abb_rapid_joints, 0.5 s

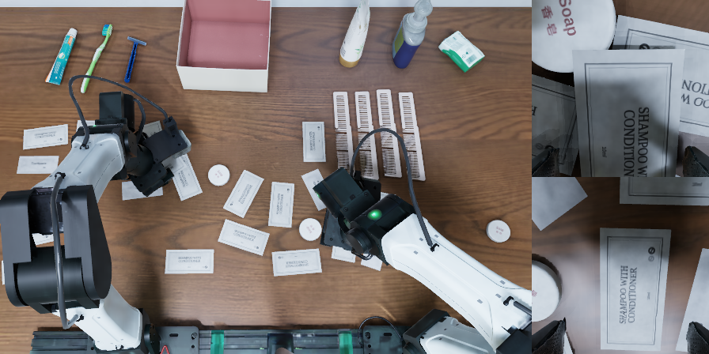R joints 37 79 43 -47 8 47, 204 -129 59, 18 -3 -98, -20 -98 0, 62. L joints 4 105 60 -34 10 59, 346 252 18, 19 -15 -97, -81 -58 -7, 62. Camera 30 35 891, 32 -1 -95, 0 -100 1
T_ROB_R: MoveAbsJ [36.9,78.7,43.5,-46.9,7.5,46.8], vmax, fine, tool0;
T_ROB_R: g_MoveTo 61.6;
T_ROB_L: MoveAbsJ [4.1,105.2,59.8,-34.3,10.1,59.3], vmax, fine, tool0;
T_ROB_L: g_MoveTo 61.8;

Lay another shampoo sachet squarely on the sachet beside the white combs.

T_ROB_R: g_MoveTo 61.9;
T_ROB_L: MoveAbsJ [4.1,105.9,59.8,-34.5,10.9,59.0], vmax, fine, tool0;
T_ROB_L: g_MoveTo 62.2;
